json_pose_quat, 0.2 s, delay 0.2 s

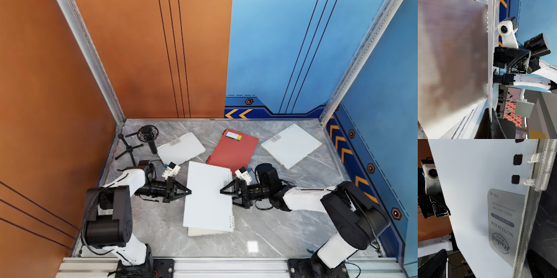R 242 6 98, 3 92 -38, -2 -38 -92, 94. L 242 159 133, 2 -95 -30, -2 -31 95, 2. Camera -111 77 890, 63 0 -77, 0 -100 0
{"right": {"position": [0.242, 0.006, 0.098], "rotation": [0.555, -0.832, 0.017, -0.005], "gripper": 0.094}, "left": {"position": [0.242, 0.159, 0.133], "rotation": [0.589, 0.808, -0.004, 0.014], "gripper": 0.002}}

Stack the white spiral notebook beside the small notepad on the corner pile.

{"right": {"position": [0.246, 0.014, 0.101], "rotation": [0.561, -0.828, 0.008, -0.011]}, "left": {"gripper": 0.000}}
